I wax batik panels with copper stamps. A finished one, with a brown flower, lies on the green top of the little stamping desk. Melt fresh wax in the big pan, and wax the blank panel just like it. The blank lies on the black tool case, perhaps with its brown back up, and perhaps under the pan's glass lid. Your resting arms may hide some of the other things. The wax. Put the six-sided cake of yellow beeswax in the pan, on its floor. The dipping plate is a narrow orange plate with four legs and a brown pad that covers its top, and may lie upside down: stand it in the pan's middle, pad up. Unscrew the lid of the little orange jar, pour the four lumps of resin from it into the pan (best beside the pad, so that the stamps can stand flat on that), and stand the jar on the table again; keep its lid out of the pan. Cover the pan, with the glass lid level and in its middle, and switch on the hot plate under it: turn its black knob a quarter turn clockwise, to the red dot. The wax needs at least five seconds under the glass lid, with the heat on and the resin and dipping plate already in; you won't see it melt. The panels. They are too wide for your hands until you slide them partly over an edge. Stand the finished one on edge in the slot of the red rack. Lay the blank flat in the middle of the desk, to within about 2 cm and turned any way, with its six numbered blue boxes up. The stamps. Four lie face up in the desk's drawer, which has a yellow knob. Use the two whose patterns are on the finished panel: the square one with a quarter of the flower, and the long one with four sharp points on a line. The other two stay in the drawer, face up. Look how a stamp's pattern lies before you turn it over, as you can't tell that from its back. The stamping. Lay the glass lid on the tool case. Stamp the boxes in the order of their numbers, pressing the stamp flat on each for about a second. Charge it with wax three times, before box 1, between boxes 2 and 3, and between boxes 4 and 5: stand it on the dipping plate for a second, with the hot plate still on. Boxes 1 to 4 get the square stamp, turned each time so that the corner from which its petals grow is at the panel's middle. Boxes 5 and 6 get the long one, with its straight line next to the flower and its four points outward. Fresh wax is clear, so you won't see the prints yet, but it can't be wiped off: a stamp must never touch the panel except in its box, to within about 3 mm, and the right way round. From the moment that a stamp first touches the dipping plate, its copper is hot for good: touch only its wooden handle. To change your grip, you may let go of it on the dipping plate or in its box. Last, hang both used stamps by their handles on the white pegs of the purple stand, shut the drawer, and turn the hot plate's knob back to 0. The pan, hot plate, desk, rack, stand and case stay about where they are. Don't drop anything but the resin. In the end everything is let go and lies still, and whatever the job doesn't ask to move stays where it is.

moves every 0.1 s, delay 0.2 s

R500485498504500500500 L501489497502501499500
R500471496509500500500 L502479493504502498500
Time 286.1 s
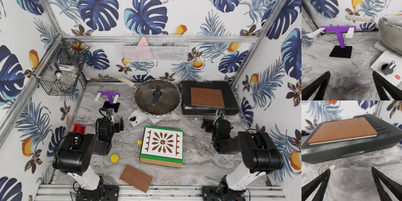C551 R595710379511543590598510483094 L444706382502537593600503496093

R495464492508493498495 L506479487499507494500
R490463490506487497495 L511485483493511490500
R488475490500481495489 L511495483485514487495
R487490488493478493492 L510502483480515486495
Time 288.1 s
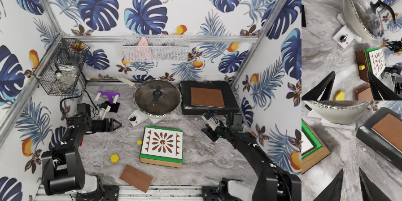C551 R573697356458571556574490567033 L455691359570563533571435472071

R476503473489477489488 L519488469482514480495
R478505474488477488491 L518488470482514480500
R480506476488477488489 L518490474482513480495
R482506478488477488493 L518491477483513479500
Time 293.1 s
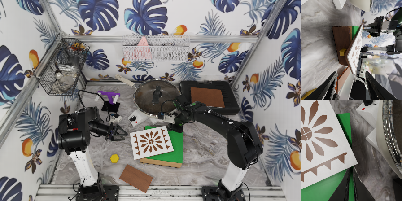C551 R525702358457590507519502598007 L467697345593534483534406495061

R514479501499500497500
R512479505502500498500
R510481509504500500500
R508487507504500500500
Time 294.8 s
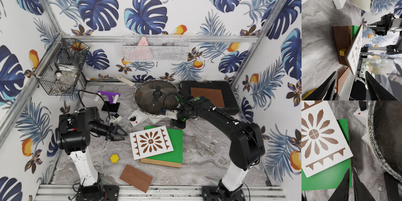C551 R528693360458590508519500598007 L467697345593534483534406495061

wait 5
R498492506499508501507 L507503500501502500500
R496483512499516502507 L513506500501504500500
R492471520501521504513 L521509498501507500500
R488461525503524506510 L525510497500508500500
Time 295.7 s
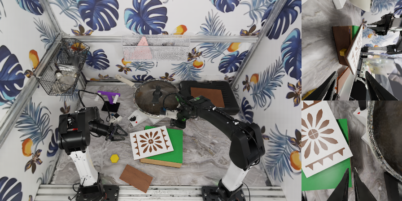C551 R528693360458590508521501598012 L467698345592534483534406494061

R490465522503521505505 L521510498499506500500
R488465522503522505509 L522511499499506499500
R485465522503523505509 L524511499499507499500
R487471518503519505505 L521509500499506499500
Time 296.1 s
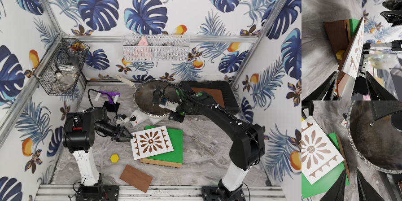C551 R526683367457588521541498591025 L474700342590536474534407489061

R486475519502521505509 L517506500498504499500
R486479521501524504509 L513504500498502499500
R483474525503527505513 L508499500496501499484
R482474526504528506508 L505494500496500499484
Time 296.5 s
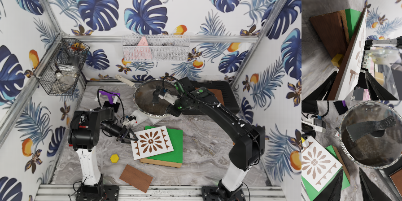C551 R523673373458585533557497582038 L481702340587536466534407486061

R485480524503530505512 L504489501496499498477
R486484524503531505508 L503485500495499499484
R488489523503531504512 L503482499496499499477
R490492522504531504508 L503479499496499498484
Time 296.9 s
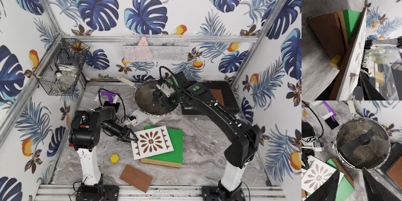C551 R517664379463580547575496566053 L481702341586537465534407486035

R493495521504531504511 L502477499497499498476
R495496520505532504508 L501481500501500500481
R496499519506532504509 L499488501504502502484
R498501518506532504506 L497498502507503504487
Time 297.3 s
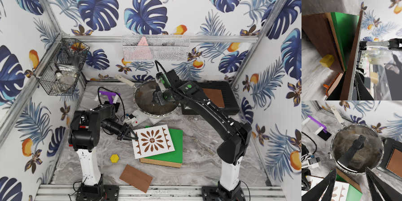C551 R513660385474577559590497543068 L483695341589530466530405495015

R497506519506528504500 L495498502512504505489
R495508520507525504500 L495493501516503505490
R492514523506517504500 L491479502522500505490
R488518526505510504500 L488469502524495505490
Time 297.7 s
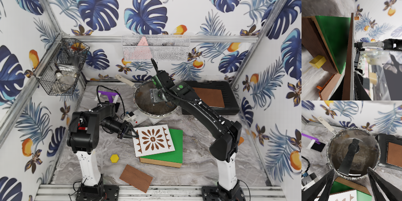C551 R512661389488573567598499518075 L484689341590529467528404493011

R488512522505505504500 L489477503517495504490
R493510519504504502500 L483478501515491504491
R498509515503504501500 L479477499514488503491
R499507513503504500500 L483481498511490502491
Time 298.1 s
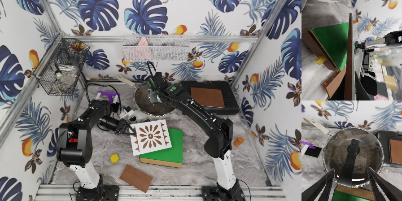C551 R509667393493572569599500510075 L481681341589540477533410471010

R500507512502504500500 L480476497515489502491
R500507510502504500500 L477478496515488502491
R499504509502504500500 L469480494517485504491
R499503509503504501500 L466479493519485505491
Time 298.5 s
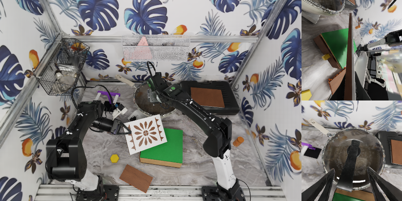C551 R509668395493572569600500510075 L474674340588546492540417462010

R499503509503504501500 L465483493520486506491
R499502508502503500500 L464487493520486507491
R499501505 L463492492519487509491
R500499503 L464493492520488510491
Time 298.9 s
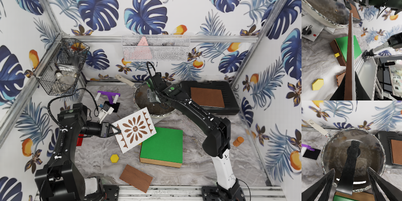C551 R509669396495571570600500508075 L462668338584551518554428455010

R501498500 L463495494520488511491
R501497500 L463497495520488512491
R501497500 L462499496519489514491
R500497500 L462500497519489515491
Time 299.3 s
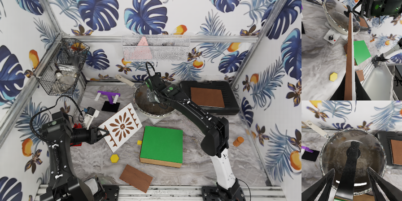C551 R509670397496571570600499506075 L449666336572555542569444455010

R500497499 L462502498519489516491
R500498499 L462503499519489517491
L461503501519489518491
L460503503519489520491
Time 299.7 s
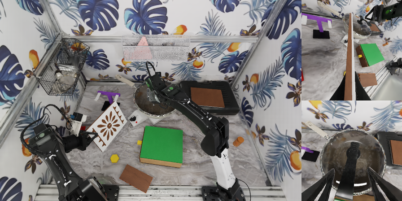C551 R509669397496571571600500506075 L436666334555556562583461461010

L461503504519489521491
L461502505519488522491
L462501507519488523491
L462499508519488523491
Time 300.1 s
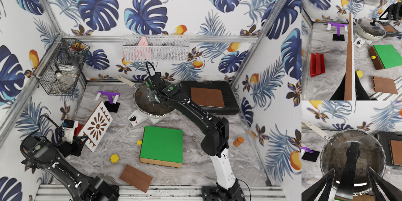C551 R509669397496571571600500506075 L424670333535555576594480471010

L462498510519488524491
L462496510519487524491
L464494511519487525491
L465491512518486525491
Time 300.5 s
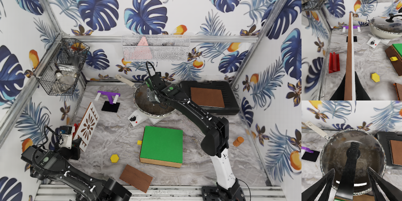C551 R509669397496571571600500506075 L415674333513550586599503484010

L467489512518486526491
L469486513517485527491
L464481510514483524491
L457475506512481521491
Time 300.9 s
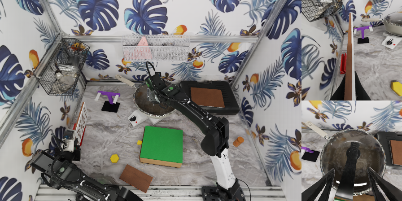C551 R509669397496571571600500506075 L409679334492540591597523499010

L461479510508487512491
L473487515504495504491
L483492515502499501491
L487491515502502500491
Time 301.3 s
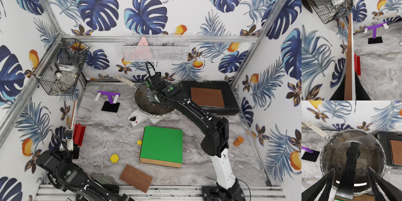C551 R509669397496571571600500506075 L401680336476534591594533512010

L487483515503502502491
L486479516504502503491
L487477516504502503491
L487477514505502504491
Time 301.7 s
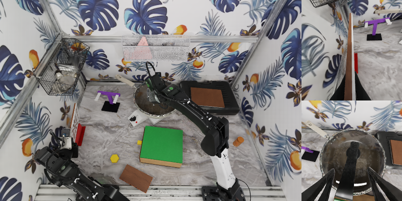C551 R509670397496571570600499506075 L399686339482543588597522509010

L488476512506501506491
L488477512506502506491
L488478513505502506491
L487477514505502506491
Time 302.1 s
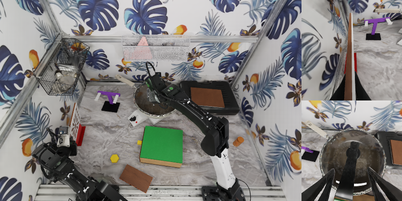C551 R509670397496571570600499506075 L398688341485547587598517508010

L489476513506502507491
L491478510506501508491
L492478508507501508491
L491478508507501508491
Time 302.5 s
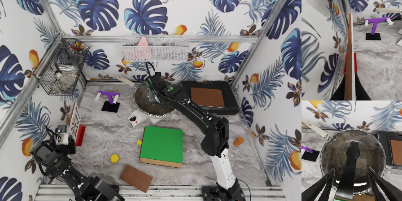C551 R509670397496571570600500506075 L397688342487549586599514506010

L491478508507501508491
L491478508507501508491
L492478508507501508491
L493481507506501507491
L496486505504501505491
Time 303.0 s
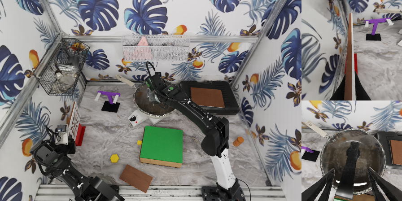C551 R509669397496571570600500506075 L396686343486547587598516507010

L498492503503501503491
L500496502
L501500501
L502501500
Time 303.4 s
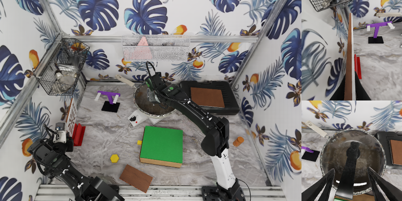C551 R509669397496571570600500506075 L394682344484543589597521507010

L502502499
L502503499
L502503499
L501503499
L501503499
L501503499
L501503499
R497503506501499502500 L499506500498500498491
R494507512502499504500 L498510502497500496491
R495513516502499504500 L496513503496501495491
R496516520502500503500 L495513503496501494491
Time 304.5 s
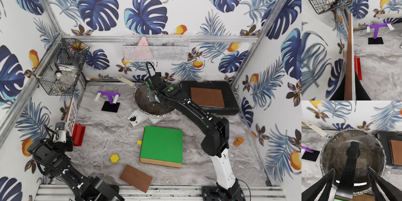C551 R509670397495571570600500506075 L394682345485542589597521507010

R496519519 L494510503496501495491
R494521519 L494506503497501496491
R494525515500499498500 L494504504498501497491
R495528512498499497500 L495505503498501497491
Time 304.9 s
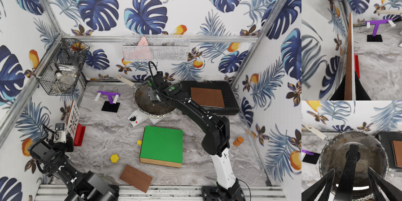C551 R510671401494569572600504505075 L393687345488547587599514506010

R495527510498499497500 L495507503497501497491
R495522508498499498500 L495508503497500496491
R495519508 L495510503497500495491
R495518507 L494511503496500495491
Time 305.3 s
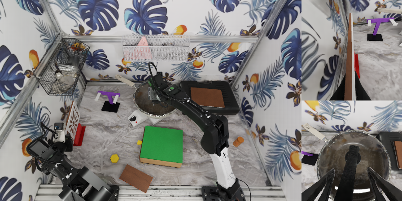C551 R510673402494570571600503505075 L392689346490550586599511505010

R495518507 L493512503496500494491
R495518507 L493512504496500494491
R496516506499500498460 L494512503496500494491
R497509504500500499460 L494512503496500494491
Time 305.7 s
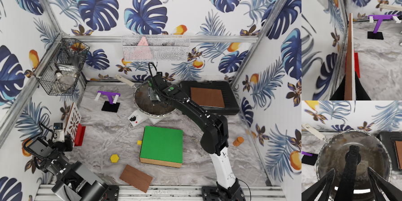C551 R510675403494570571600503506075 L391694347493554584600505505010

R499500502501500499460 L495508503497500496491
R499502500500498498460 L496504502
R495502497499496499468 L497500501
R494502497499498500468 L498499501
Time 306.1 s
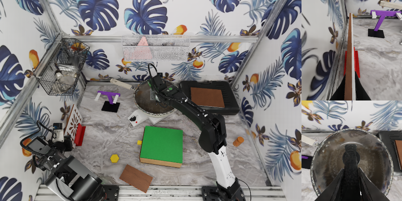C551 R511677405497570572600502503032 L389697348496557582600500505010

R495502497499498500468 L498499501
R495502497 L498499501
R495498498
R495495500501499501490
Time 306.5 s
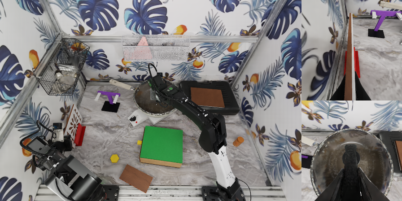C551 R511677406496570572600502503032 L389697348496557582600500505010

R495488501502499502490
R495482502504499503490
R495472503506499505490
R495464504508499506490
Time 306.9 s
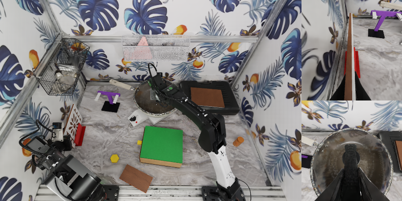C551 R511677406497570571600501503032 L389697348496557582600500505010

R495463504508499507490
R495457503509499507490
R495452504510499508490
R495448504511499509490
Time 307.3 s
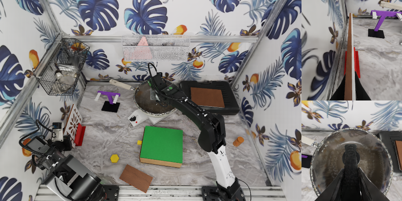C551 R511677406497571571600501503032 L389697348496557582600500505010

R495445503511499509490
R495443504512500510490
R495442504512500510490
R495440504513500511490
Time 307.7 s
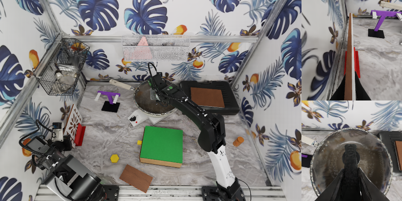C551 R511677405497571570600501504032 L389697348496557582600500505010

R495438504514500512490
R495435505515501512490
R495435505515501512490
R495436505515501512490
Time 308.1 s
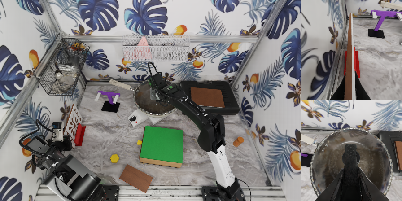C551 R511677405496572570600500505032 L389697348496557582600500505010

R495436505515501513490
R495436505515501513490
R495436505515501513490
R495436505515501512490
R495437505515501512490
R495439505514501512490
R496443505514502512490
R499447506514503510490
R505455509513504508490
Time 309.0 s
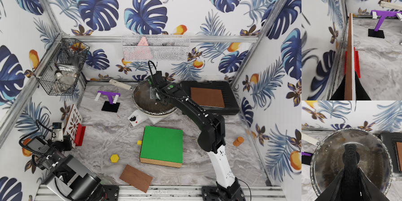C551 R509674405493571570600503508032 L389697348496557582600500505010

R508467513511506506490
R507483514508505504490
R506497512504505501490
R506507509501504499490
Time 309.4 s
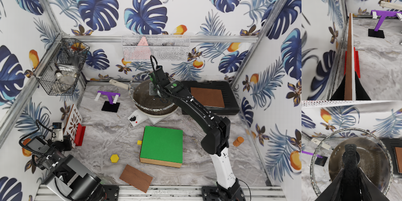C551 R507661403486563576599510510032 L389697348496557582600500505010

R505511505499503498490
R501511503
R498511501
R496511501
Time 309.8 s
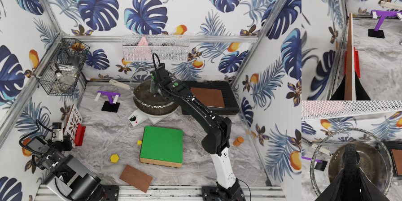C551 R509658406489560579599511506032 L389697348496557582600500505010

R496511501
R496511501
R497511501
R497510501
R498508501
R498505500
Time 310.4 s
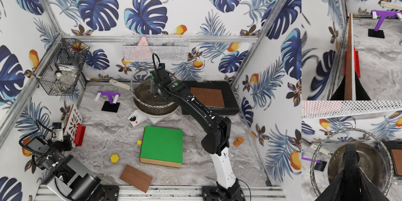C551 R509659406489561579599510505032 L389697348496557582600500505010

hold
R499498499
R500498499
R500498499
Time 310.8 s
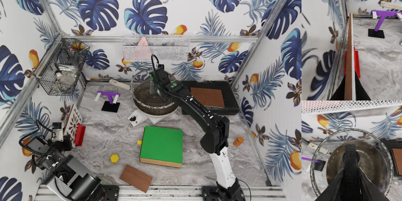C551 R509662406490562578599510505032 L389697348496557582600500505010

R500498499
R500498499
R500498499
R500498499
R500498499
R500498499
R512496501501504501490 L500500500500501500514
R524495503503508502490 L500500500500501500513
R538496502502511502490 L500500500500501500511
R552494500501513500490 L501502499
R553484499502513500490 L502503498
R554474499505514501490 L507502493499502497511
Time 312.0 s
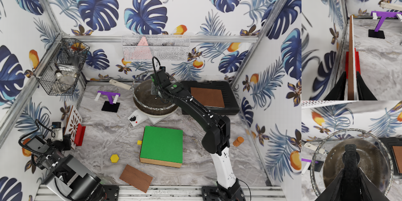C551 R513667407493564577600510501032 L388696349496557582600500505022

R553470497506514501490 L513500488499503496511
R546473495505512500490 L514499486499503495506
R548478495504513500490 L512492482499502496512
R551484496503513499490 L511488479500502497512
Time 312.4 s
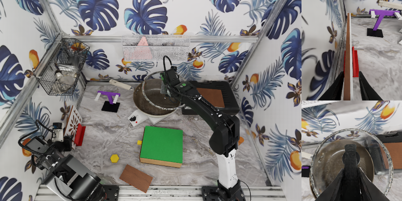C551 R527665408501564577599510490032 L390697347499558581600499503032

R548489495501512498490 L509487480500502498506
R551490495501513497490 L514486479500502498506
R553488495501514497490 L520487478500502496506
R548489492501513497490 L521488479500501496500
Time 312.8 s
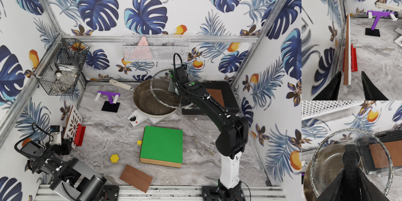C551 R539663408508563577597512480032 L391694342499558581600498502045

R550489492501513497490 L529487478500501495500
R552490492501514497490 L537487478499501494500
R549492492500513497490 L539488478499501493500
R552494493501515497490 L529489483500500497500
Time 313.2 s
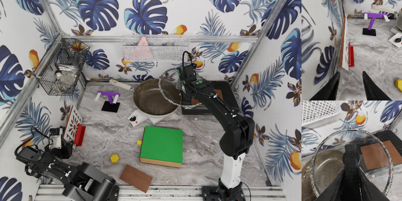C551 R551661409516563576595512470032 L395689335499558581600498502049

R554497493501516497490 L517491488501499500500
R549498492501515497490 L510492493502499501500
R549500494502516497490 L506495496
R549502495503517497490 L505498498
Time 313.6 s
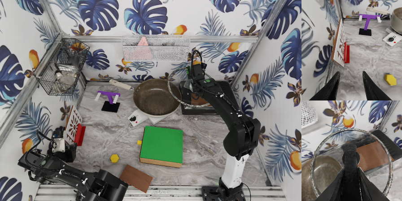C551 R564662410524563573591512460032 L402685330498558582600500503049

R543502495503515498490 L504499498
R543508496503516497490 L504499499
R542513496503517497490 L504499499
R535512496503515497490 L504499499
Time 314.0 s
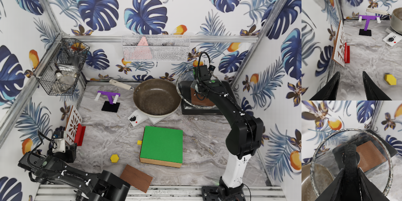C551 R576666411533564570585513449032 L402684330497557582600501503049

R528517494499512496490 L503500499
R521520494497509495490 L502500499
R517524494495507495490
R514524494494506494490
